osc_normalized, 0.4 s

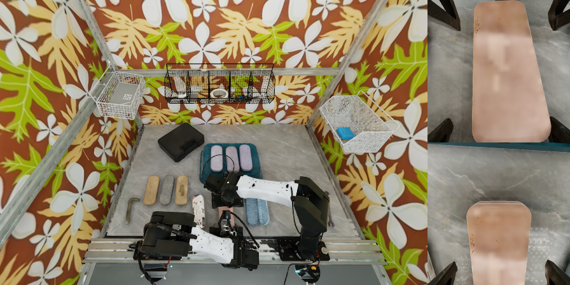R 183 14 58, 14 3 -99, 6 -100 -2, 88. L 90 21 27, 73 1 -69, 0 -100 -1, 91. Camera -117 63 864, 64 1 -77, 0 -100 -1

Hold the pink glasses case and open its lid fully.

[0.001, 0.000, -0.041, -0.004, 0.002, -0.002, -0.92, 0.001, 0.000, -0.006, 0.005, -0.002, 0.008, -0.96]
